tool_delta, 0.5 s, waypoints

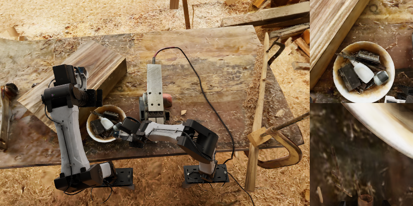R -118 955 280, -29 95 13, 11 -10 99, 37. L -276 674 368, -1 89 45, 100 -1 3, 95. Camera 971, -1 89 46, 100 1 0

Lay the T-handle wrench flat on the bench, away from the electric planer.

R496500500500496501463
